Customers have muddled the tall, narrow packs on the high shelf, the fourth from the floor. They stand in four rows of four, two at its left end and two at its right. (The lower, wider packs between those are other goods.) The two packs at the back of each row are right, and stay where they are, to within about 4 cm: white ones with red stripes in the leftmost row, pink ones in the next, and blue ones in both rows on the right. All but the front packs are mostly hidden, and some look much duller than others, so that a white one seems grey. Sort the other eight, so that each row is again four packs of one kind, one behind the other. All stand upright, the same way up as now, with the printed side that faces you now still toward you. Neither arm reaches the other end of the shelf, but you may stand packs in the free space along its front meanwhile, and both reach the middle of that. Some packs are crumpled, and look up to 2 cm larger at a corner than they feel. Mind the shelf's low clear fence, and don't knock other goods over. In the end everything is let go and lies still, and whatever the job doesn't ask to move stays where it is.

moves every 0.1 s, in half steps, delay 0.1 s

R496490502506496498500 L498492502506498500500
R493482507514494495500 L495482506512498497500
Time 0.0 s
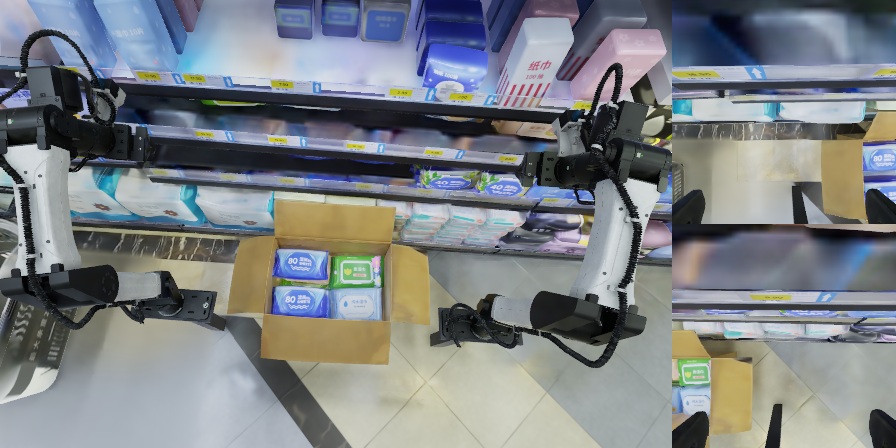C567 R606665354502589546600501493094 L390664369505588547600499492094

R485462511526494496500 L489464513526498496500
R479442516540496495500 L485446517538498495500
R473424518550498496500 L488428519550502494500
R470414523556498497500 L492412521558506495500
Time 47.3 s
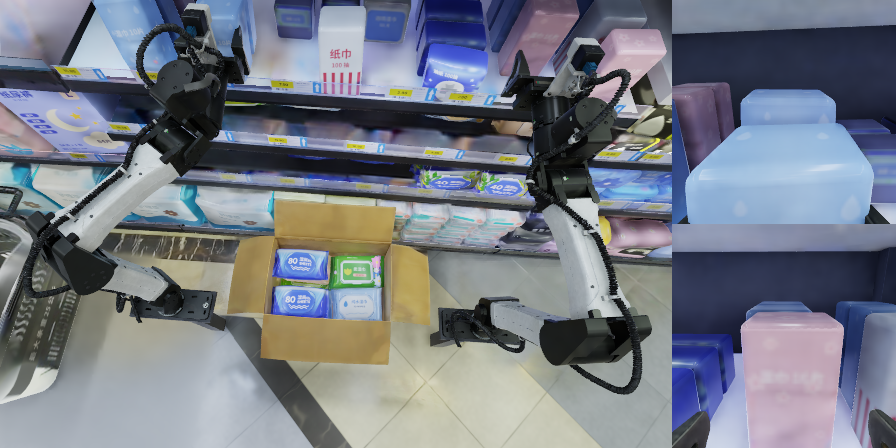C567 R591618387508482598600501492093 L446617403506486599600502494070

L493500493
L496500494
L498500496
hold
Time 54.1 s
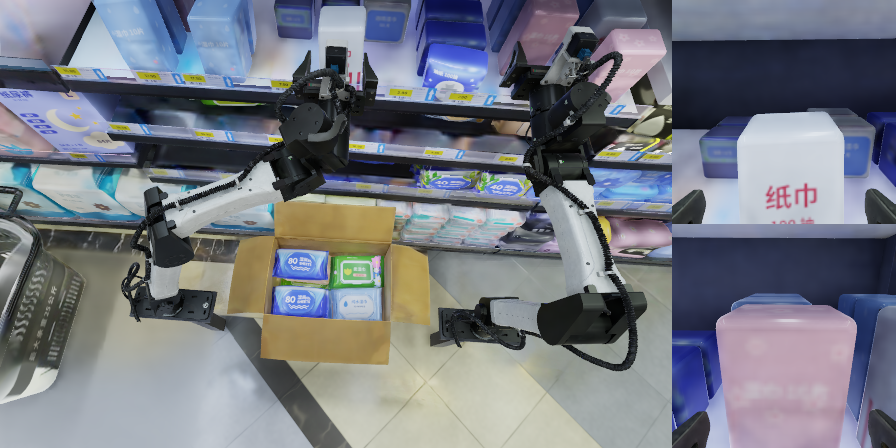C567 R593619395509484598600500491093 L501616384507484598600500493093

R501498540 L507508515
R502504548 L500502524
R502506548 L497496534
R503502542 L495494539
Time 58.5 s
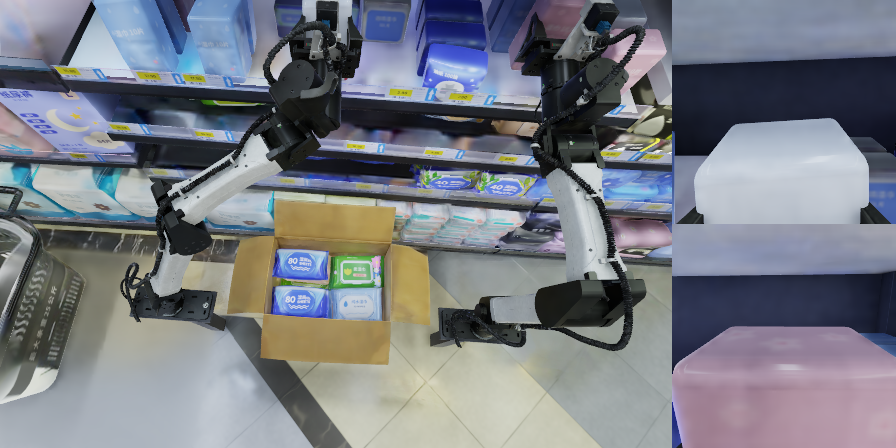C567 R593608398508478597600501492074 L496606397504479598600503496071

R492414380518502499490 L446420454516510497490
R482432381518502499490 L435418447515510493490
R473458390514502497490 L427410442517510487490
R469486394508502497490 L423408438519510484490
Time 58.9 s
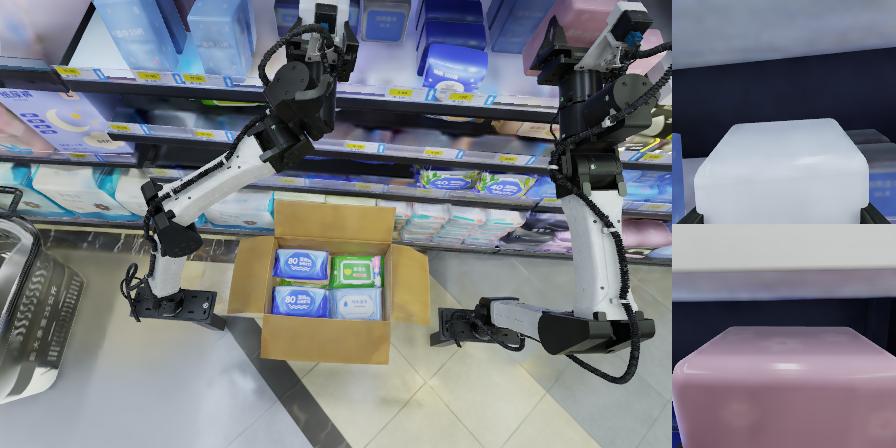C567 R591598382507472596600502493074 L494607395506480598600509496071

R482494425504506498490 L433412445519510484490
R478498432504508498490 L427416440519510484490
R466500433504510498490 L422424432517510485490
R471504440504508498490 L429430438515510487490
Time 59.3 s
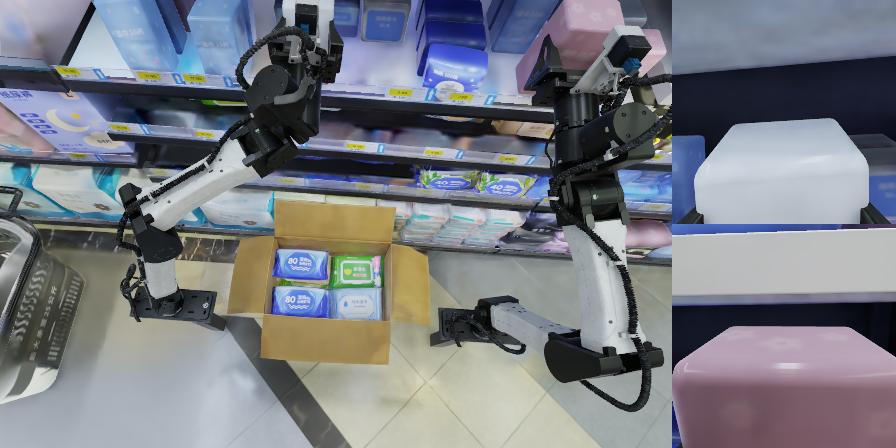C567 R585598371505472596600502496074 L488604392505479598600508496071

R462494453506510498490 L422426432517510485490
R457484465508514499490 L416426429517510483490
R450484474508514499490 L418436428515510487490
R440482483510514499490 L412438429515510485490
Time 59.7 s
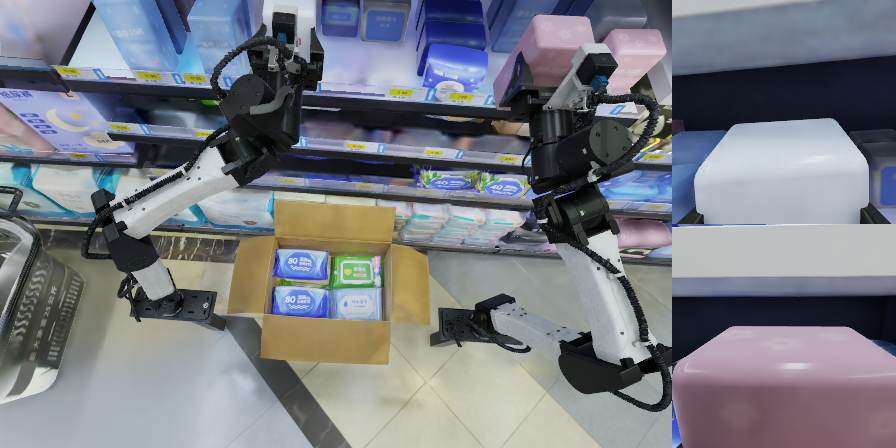C567 R574601366502474597600500498074 L480604387505479598600508496071

R447484492510518501490 L408442427515510485490
R441482495510516503490 L406450427515510487490
R465478491510514503490 L425448438515510487490
R469472486512514505490 L418448451515510487490
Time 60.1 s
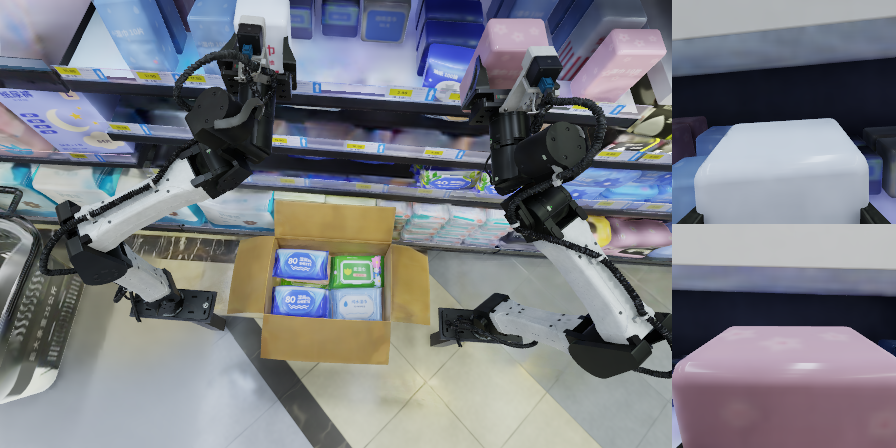C567 R560603367501475597600496498074 L469603381505479598600507496071

R464464483513514509490 L409452461515510487490
R442460481515510509490 L397462466513510491490
R459460483513508509490 L413460471513510489490
R464458483513510509490 L415460471511512491490
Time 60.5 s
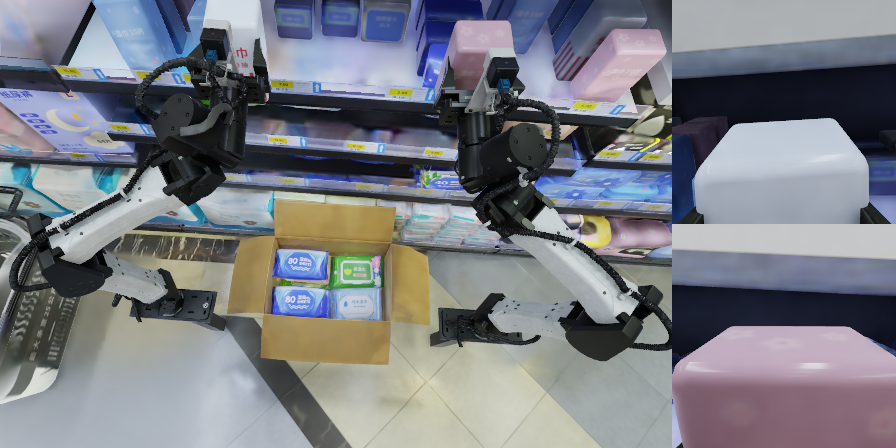C567 R550604368503475597600495496074 L460602379504477597600506497071

R464452481513510511490 L421468470509514493490
R446448478513508513490 L414482477508514497490
R458456479513506511490 L432482475508514497490
R463466485509506509490 L431480471508516497490
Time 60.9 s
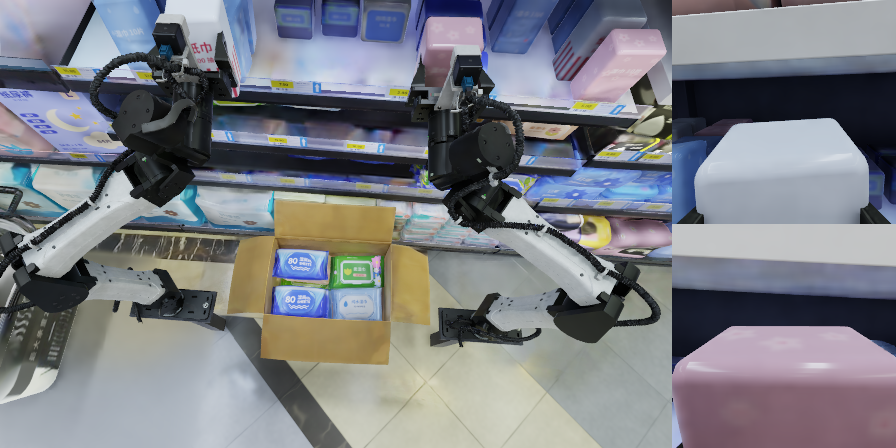C567 R537604369504473596600495494074 L444600379500476597600503500071

R463468489509506509490 L431480471508518497490
R451462490509504509490 L418486475508516497490
R461466487509502507490 L435484471508516495490
R464472503506502505490 L439482469508518495490
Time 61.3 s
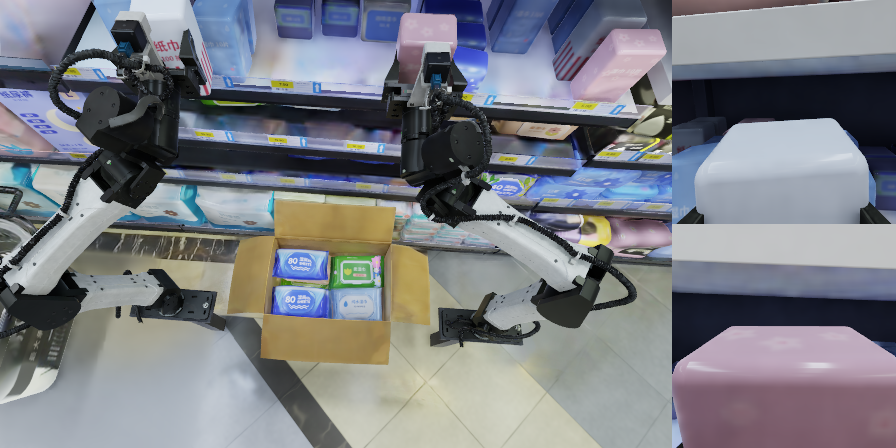C567 R530603370506472596600497492074 L433600380500476597600503501071

R467472519506504505490 L442484473508520497490
R458468531507502507490 L428488478508518497490
R468474523504500504490 L446488472508518497490
R464480529 L453484468510520495490
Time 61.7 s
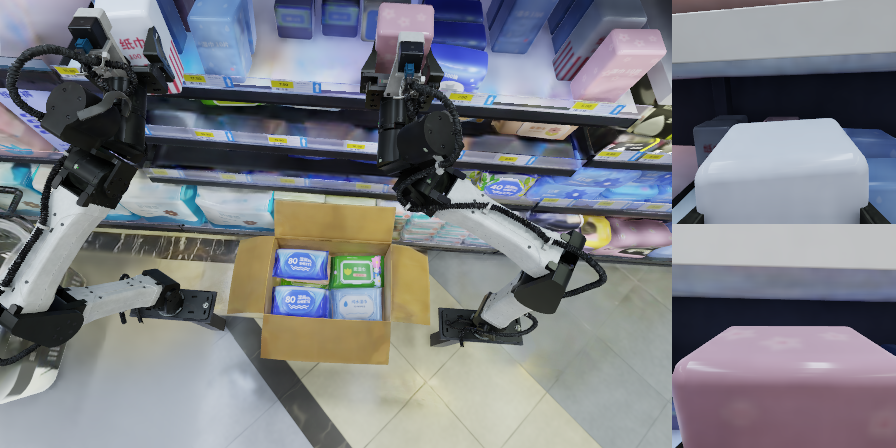C567 R520602375507471595600498492075 L417600382498477597600502503071

R461480537 L451482468510522497490
R450478552 L435482469510520497490
R459490541 L455480466512518497490
R457502540 L467476463512522497490
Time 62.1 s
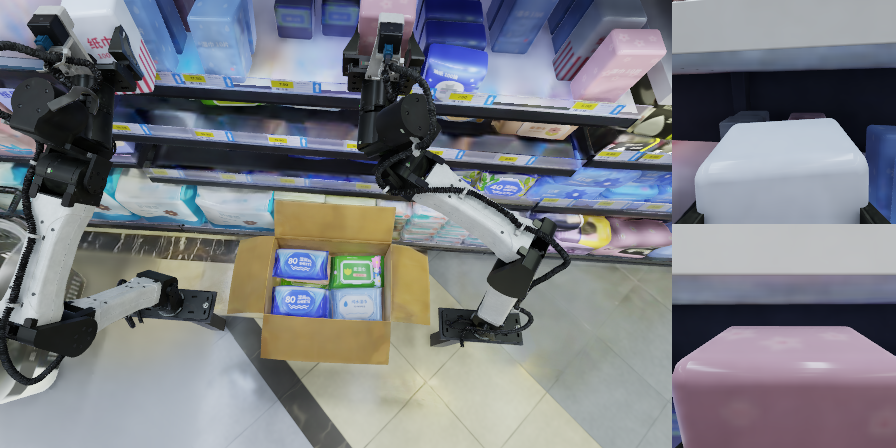C567 R514600382510469595599501490075 L403601383496478598600501505071

R457502536500496496490 L467474463514524497490
R453494540 L445474466514520499490
R464496529502494498490 L465470463516518499490
R464520525496494496490 L479470468516524501490
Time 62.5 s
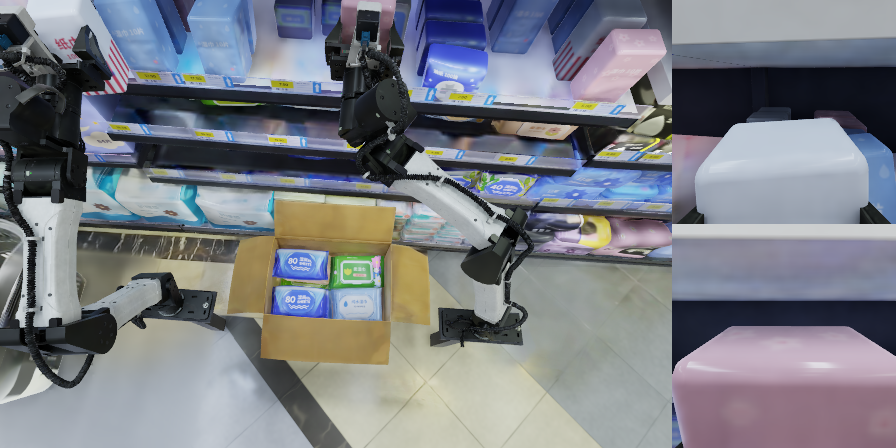C567 R508602388511470595599501489075 L391602384495479598600499505071

R464536521490494497490 L480468476516526501490
R465532517490494499490 L474466478516520503490
R465546515488494499490 L480464506516518505490
R465556513486496499490 L496460528519520507490
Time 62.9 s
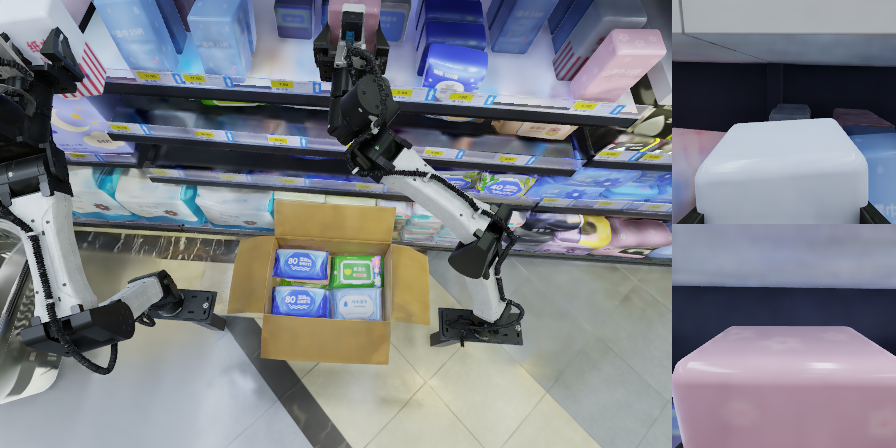C567 R503608393509474596599499490075 L379604384496481598600496503071

R471550508486496501490 L506450528521518508490
R474546506488498501490 L508440529525512508490
R478542504490498501490 L512430529529510510490
R482534499492500501490 L513432541527508510490
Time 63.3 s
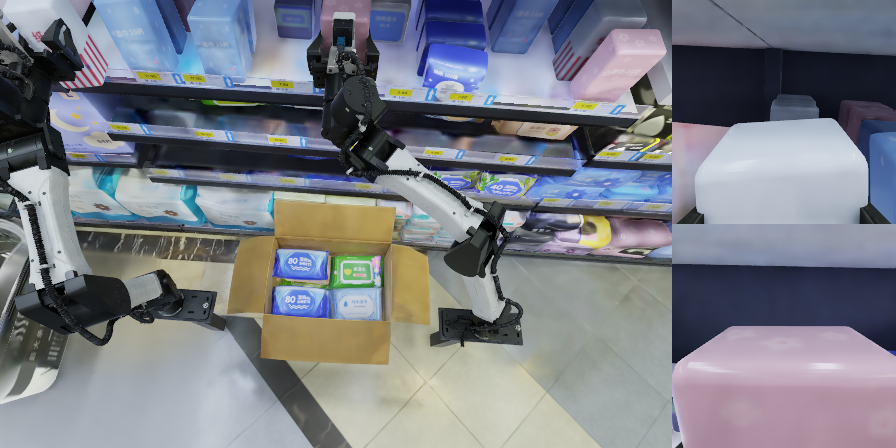C567 R500614395508479597600499491075 L374608395500484599600494499071

R486526499494500500490 L516432525527506510490
R488524499 L526446526525506510490
R488522497 L531460530523506510490
R488520497 L530462542523504510490
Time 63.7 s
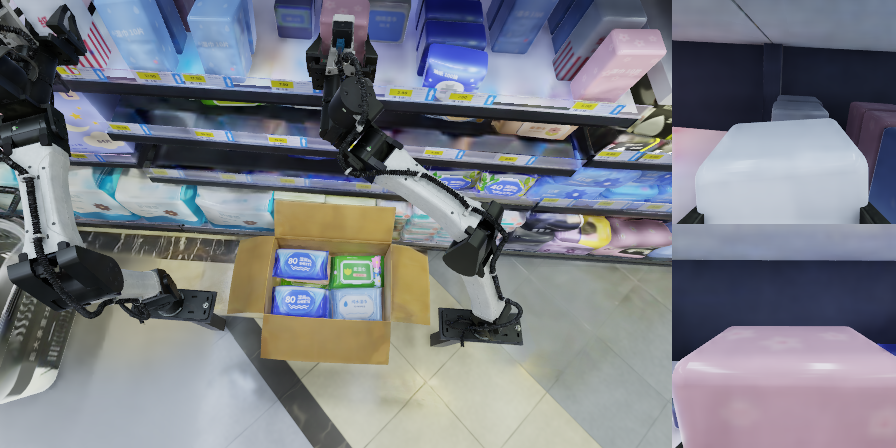C567 R499615396509480598600500491075 L373610406503485599600493496071

R488520497 L524452524523500510490
R490518497 L520450522521498510490
R488516497 L520444520521498512490
R490512495 L520454528517498511490
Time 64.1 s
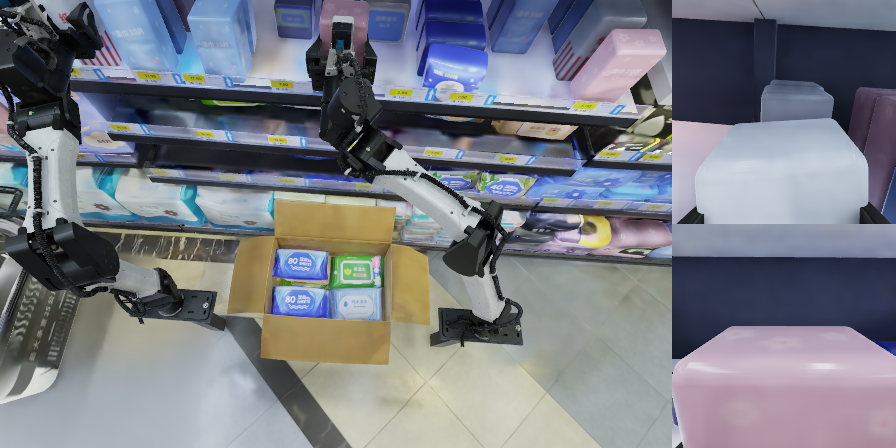C567 R499617396509481598600500491075 L375616416505488599600493494071

R492506495 L520458520515498511490
R496500496 L517462515513498509490
L515470513511500509490
L515474515511500507490
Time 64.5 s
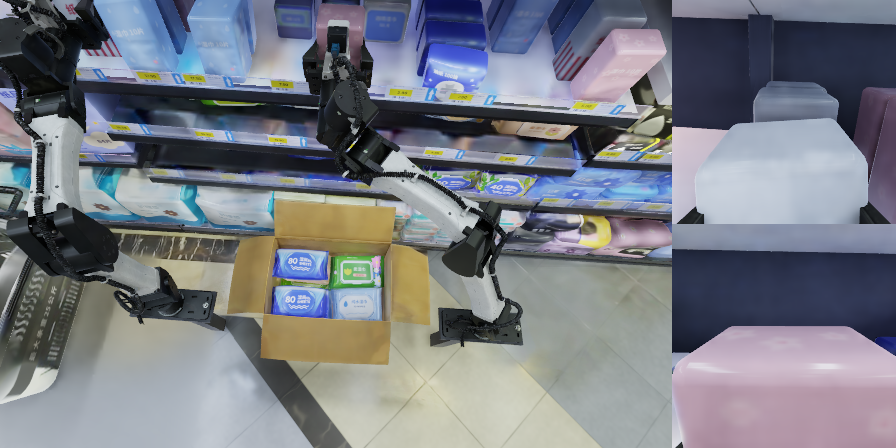C567 R498618395508482598600498491075 L376616423505488599600495495071

L517478513508500505490
L517480509508500505490
L516486503506500505490
L514492499506500503490
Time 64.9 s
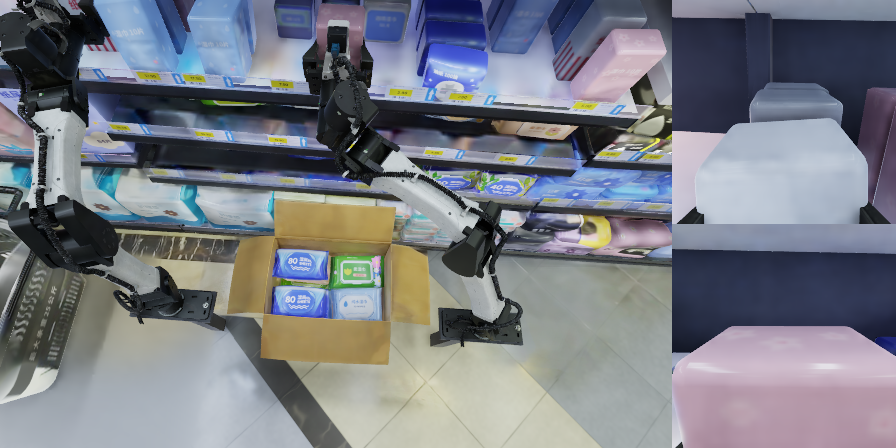C567 R498618395508482598600498491075 L376616426505487599600497495071

L514498499506500503490
L514502501
L514508501
L514506501
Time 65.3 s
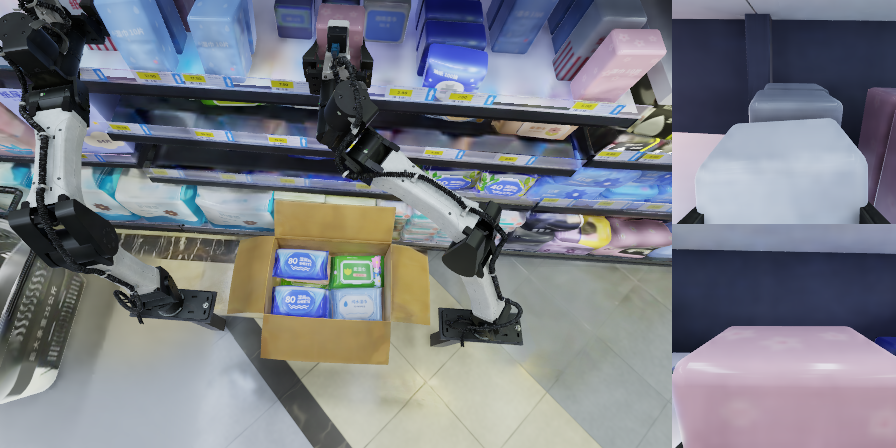C567 R498618395508482598600498491075 L376616426504487599600497495071

L514506499
L512506499
L514506499
L514506499
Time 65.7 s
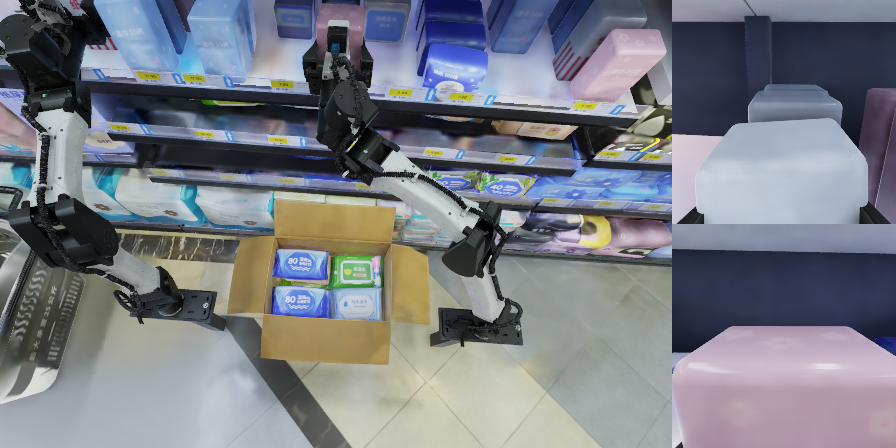C567 R498618395508482598600498491075 L376616426504486599600498495071

L514506499
L512504499
L510504497
L506504498
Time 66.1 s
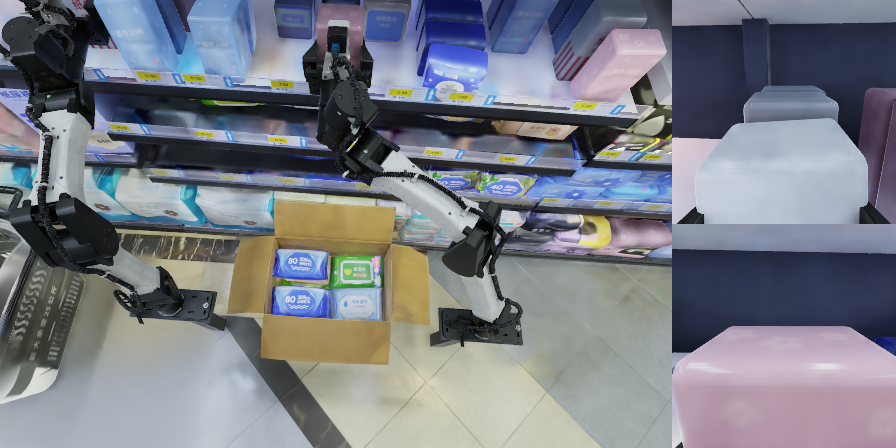C567 R498618395508482598600498491075 L377617427504484599600499496071

L504504496
L504504496
L504504496
L504504496
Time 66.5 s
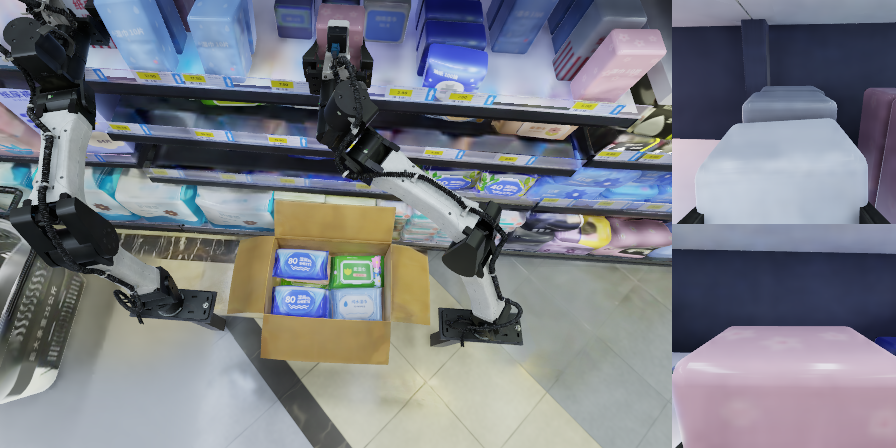C567 R498618395508482598600498491075 L377617427504483599600500496071

L504504498
L502502498
hold
hold
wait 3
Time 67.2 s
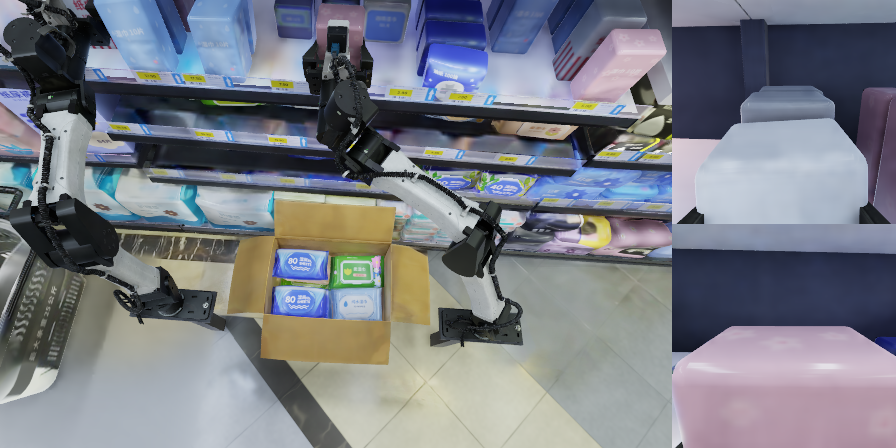C567 R498618395508482598600498491075 L378617426504484599600500495071

hold
hold
R502498498500500500520 L500502498496500498525
R504498496500500500520 L500502496496500498525
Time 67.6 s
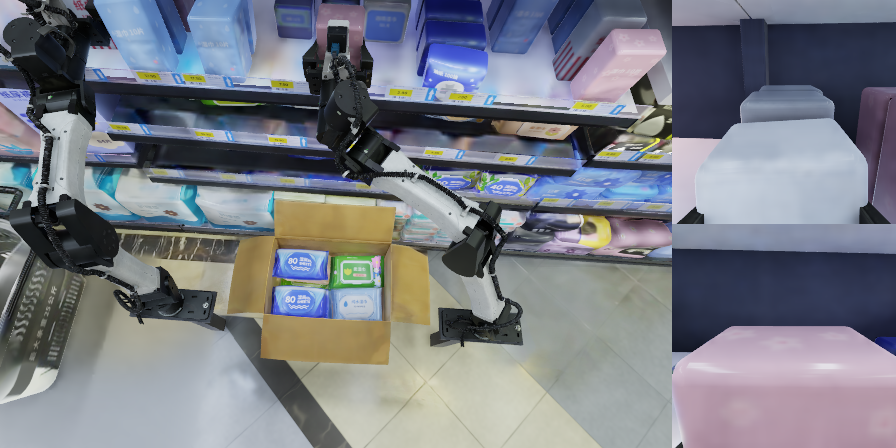C567 R498618395508482598600498491077 L378617426504484599600499495074

R504500496500500500514 L500500496498500500517
R502502496 L500482494506500503500
R502504496 L501468482513500507500
R502504496 L500464472515500507500
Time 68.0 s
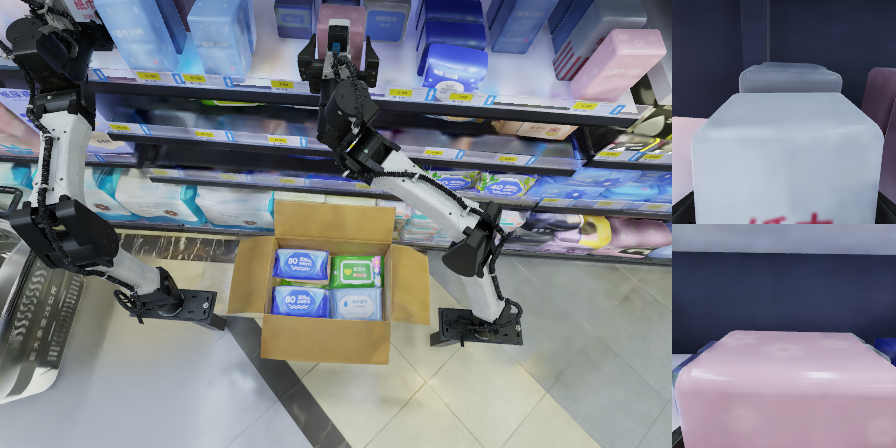C567 R498618395509482598600499491093 L378622427504492600600495495093

R502504496 L498460450515500507500
R502504496 L496454432517500509500
R505504488 L497452416517500509500
R510504477 L492450406517500509500
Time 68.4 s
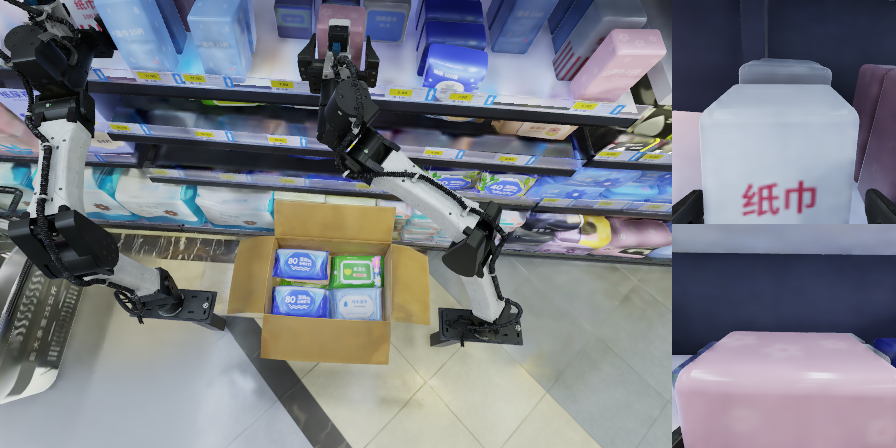C567 R498618395509482598600499491093 L379622421505492600600494495093

R509496463 L490456402515500509500
R512480453 L490464402515502509500
R513472457504502506500 L494472424513502509500
R515474457 L500478428511502509500
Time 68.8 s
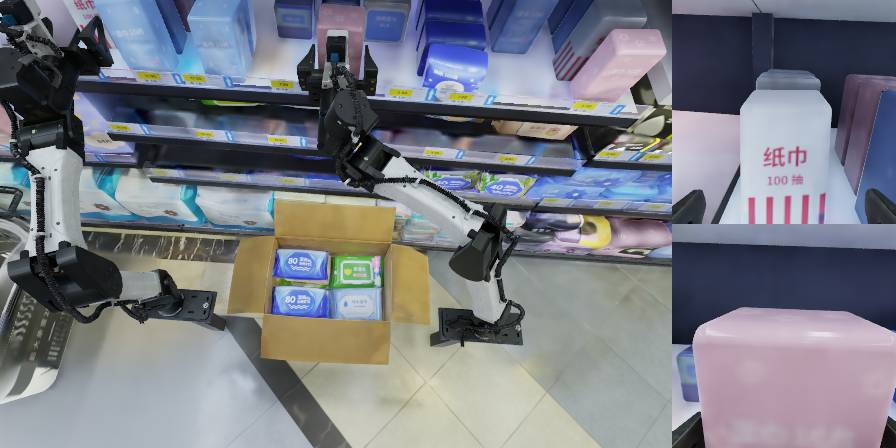C567 R498621392507483598600497492093 L377618408503490599600494496093

R513482457 L506480425511504509500
R511490459 L506484423509502509500
R508488449 L528478427511502509500
R511484443 L553474439511504509500
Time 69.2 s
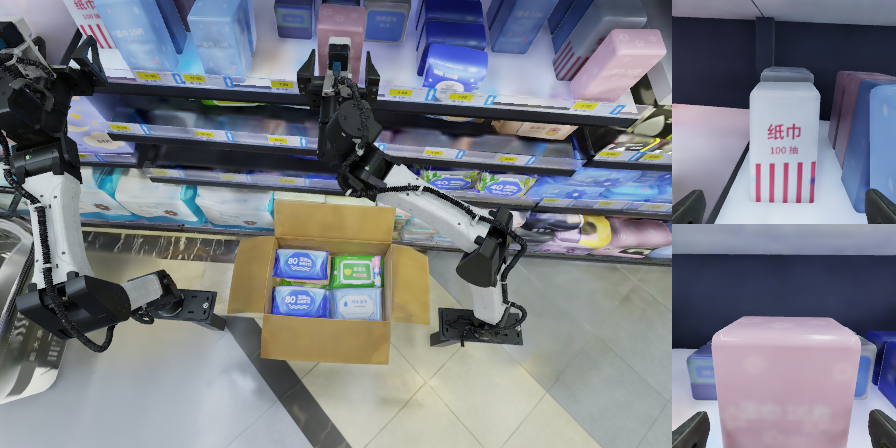C567 R498618386508482598600500492093 L378618394503489599600494496093

R512484453 L547482462509502509500
R531484465 L555484479509500509500
R552490476 L555490491509494507500
R565494481 L568492496509492509500
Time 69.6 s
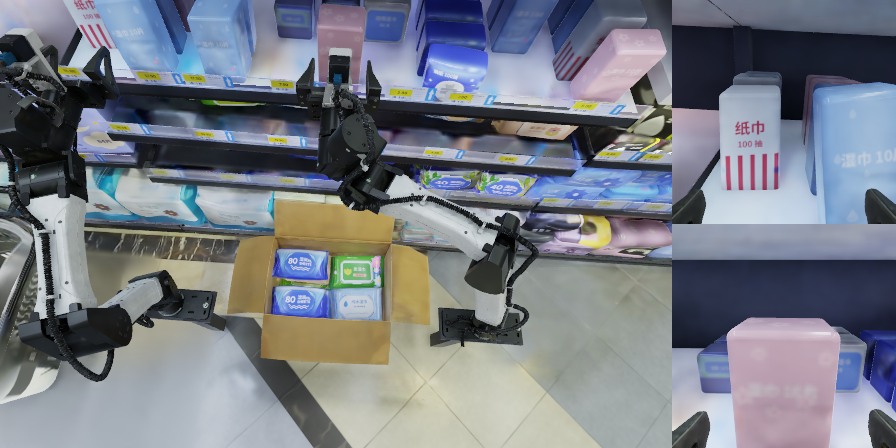C567 R499617379507481598600500493093 L389617387510488599599494490093

R553490486 L540484495509488509500
R559486489 L531476491513482511500
R572494494 L535474491513482509500
R586502497 L559472489515484509500
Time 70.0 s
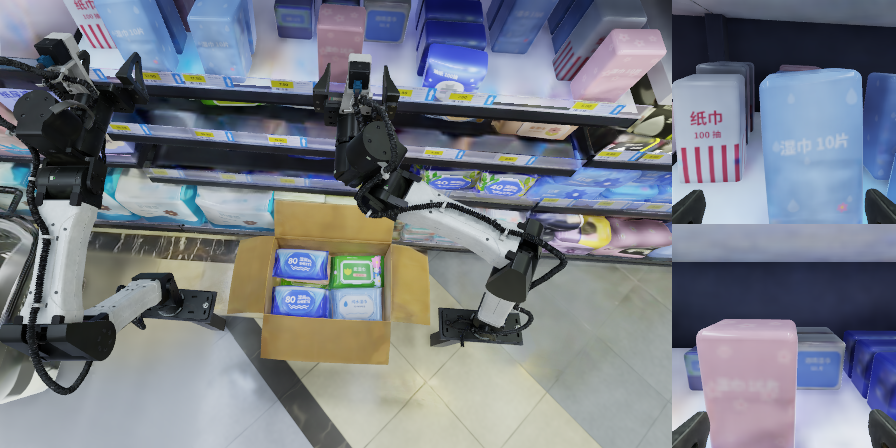C567 R505616376507481598600500493093 L400619387512491599599494488093

R568496500 L537472491513484509500
R564492499 L528474494513480507500
R560498497500494500500 L534474495515480507500
R568508498500494496500 L558472495515484507500
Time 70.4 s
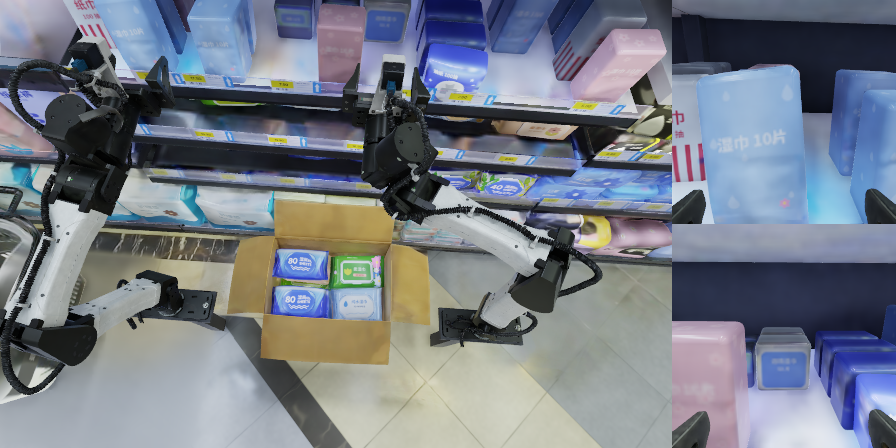C567 R519616375511481598599500489093 L413619385512491599599497488093

R552506500500494496500 L540472501514486505500
R552506500500494496500 L535470507514482503500
R552512500498492494500 L541464507516482501500
R562520501495492492500 L562458501518486499500
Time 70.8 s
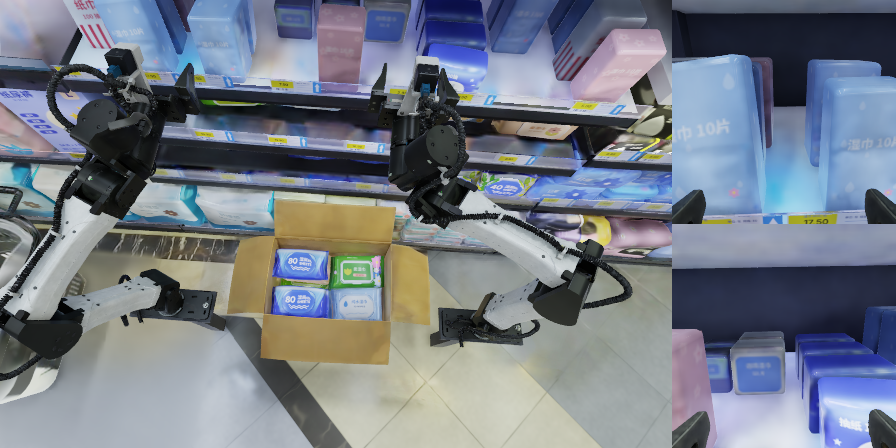C567 R530615373512480597599502489093 L425622384512494599599500488093

R548516502496494494500 L542452501520488498500
R548512500496492494500 L536444501522484496500
R548518502495492492500 L540436497523484492500
R562528503493492491500 L564436495523488492500
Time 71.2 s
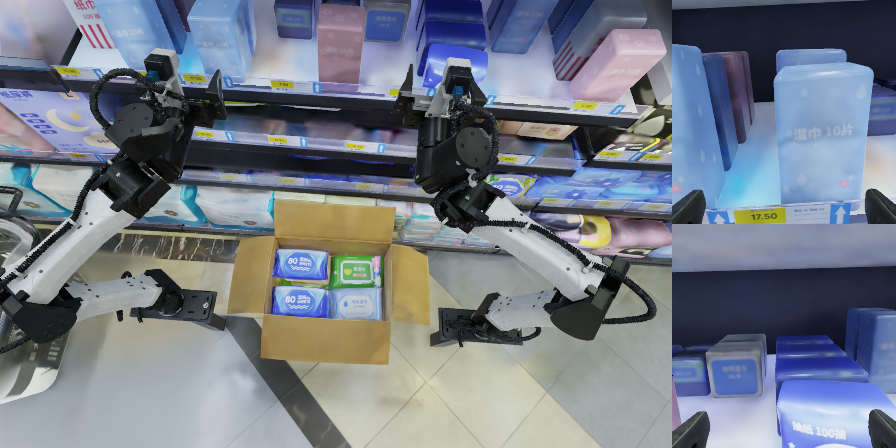C567 R541614372512479597599503489093 L436624383512494599599503488093

R544522502493494493500 L546444498519490492500
R540518501494492495500 L542448501517488491500
R536520501494490495500 L546446498517486491500
R546530504491492493500 L568446494519490488500
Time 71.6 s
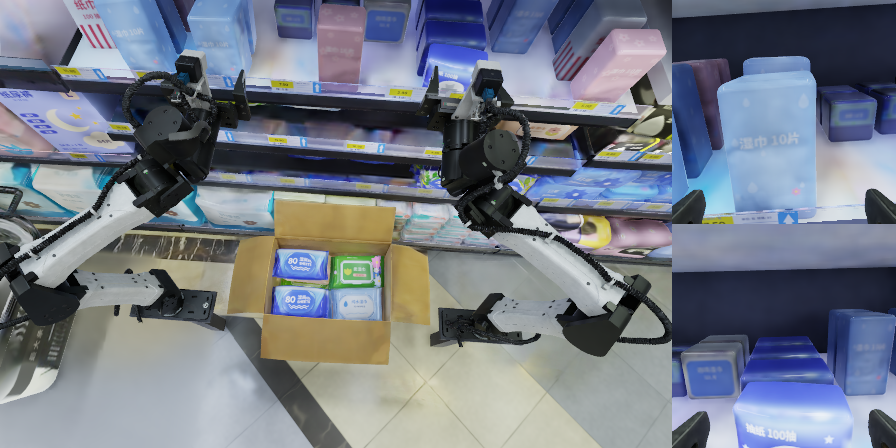C567 R550614371512479597599503489093 L446623383512493599599505489093

R534526503493494493500 L550454498515490491500
R510522503494492495500 L548460502513490491500
R493522507494492495500 L550454500515488489500
R489526511491492493500 L570454496515492489500
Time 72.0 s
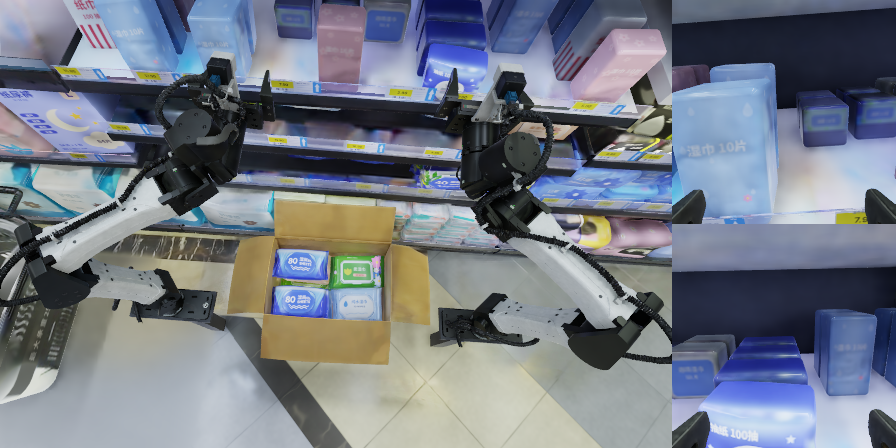C567 R558614371511479597599503489093 L459621381511491599599505490093

R491526511491494493500 L554464500513492491500
R493524511492496495500 L554468502511492493500
R495522508494496495500 L556466501511492491500
R497520508494498495500 L574462498511494489500
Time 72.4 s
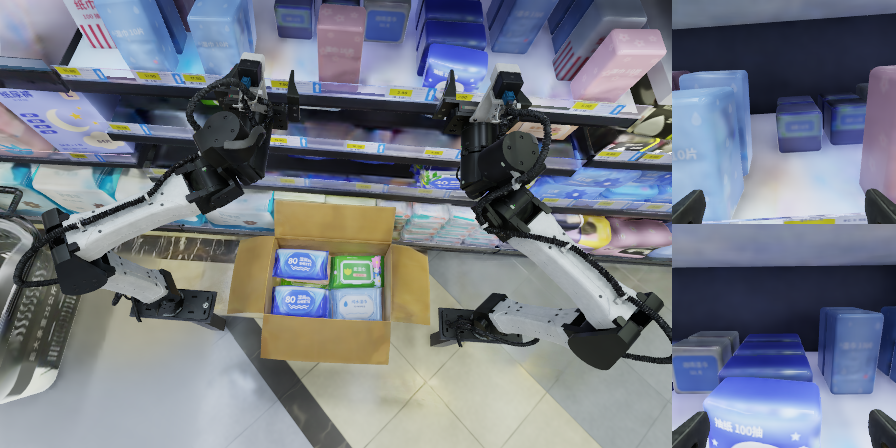C567 R557615371510480597600502491093 L469621380511490599599506490093

R496514504 L558472499509494491500
R498506502 L560478499507492493500
L560478501507492493500
L570476498509494491500
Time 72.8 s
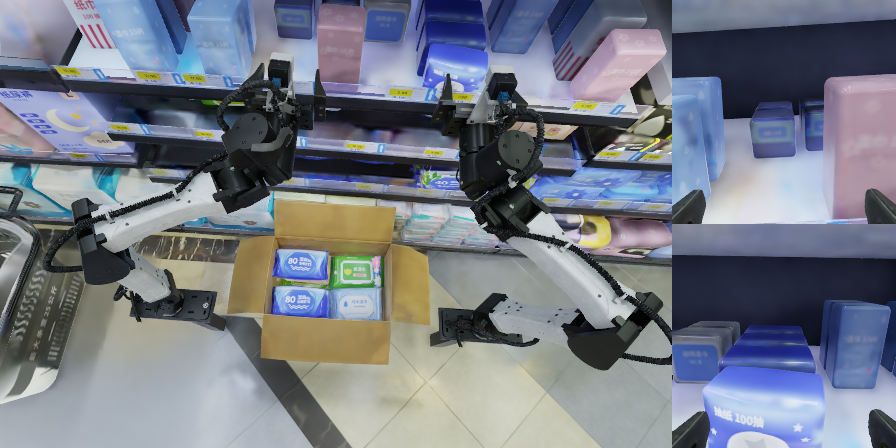C567 R556618372508482598600499492093 L481619379510488599599504490093

L562484501507494493500
L552488502506494496500
L542486503506494496500
L534484503507494493500
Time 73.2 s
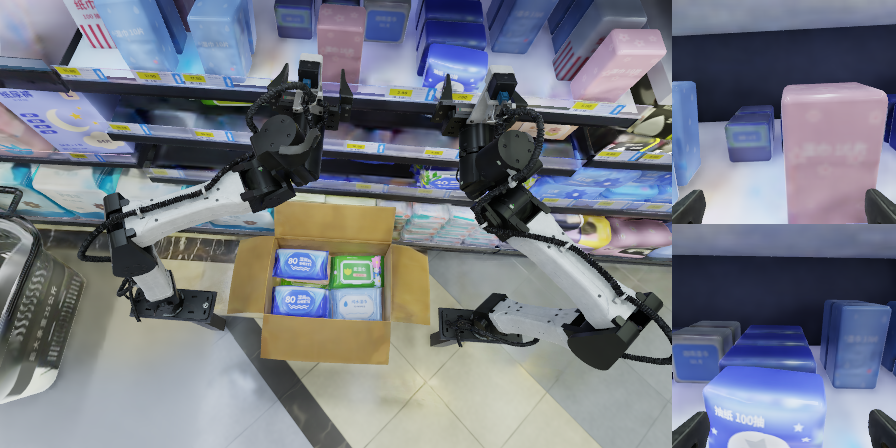C567 R556618372508483598600499492093 L492618378510487599599504491093

L532490503506496496500
L530494504506496496500
L528494504506496498500
L526494504506496498500
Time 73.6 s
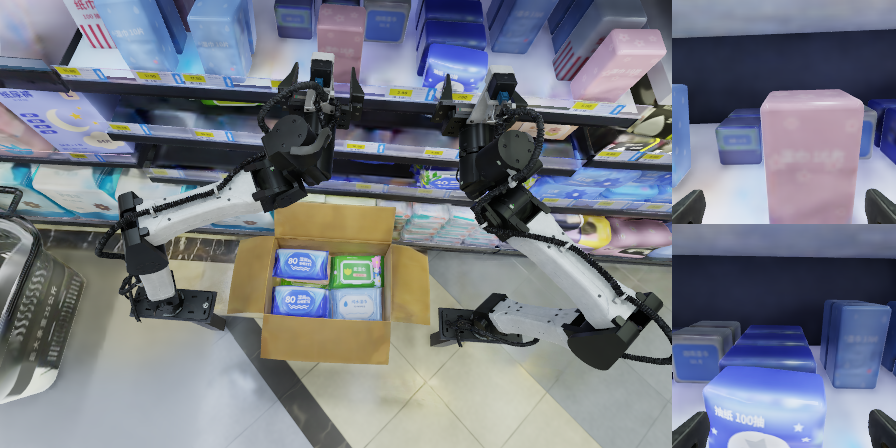C567 R556618372508483598600499492093 L496617378509486599600503491093

L526496504506496498500
L526496504506496496500
L522496504506498496500
L516496505504498496500
